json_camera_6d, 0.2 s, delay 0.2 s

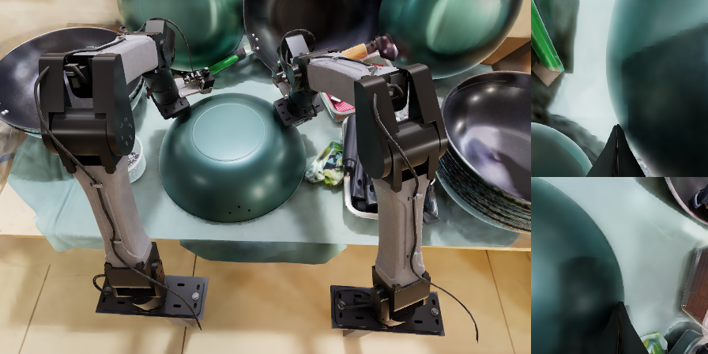R 72 -143 858, -6 22 97, 90 -42 15, 0. L -225 -161 856, -1 30 95, 50 83 -25, 0. Camera 711, -1 -50 -86
{"right": {"position": [0.072, -0.143, 0.858], "rotation": [-0.441, -0.881, 0.170, 0.896, -0.420, 0.147], "gripper": 0.000}, "left": {"position": [-0.225, -0.161, 0.856], "rotation": [0.863, -0.479, 0.161, 0.505, 0.826, -0.252], "gripper": 0.000}}

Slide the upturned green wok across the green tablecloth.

{"right": {"position": [0.043, -0.090, 0.826], "rotation": [-0.440, -0.880, 0.177, 0.888, -0.397, 0.232], "gripper": 0.000}, "left": {"position": [-0.218, -0.101, 0.825], "rotation": [0.872, -0.472, 0.128, 0.485, 0.804, -0.344], "gripper": 0.000}}
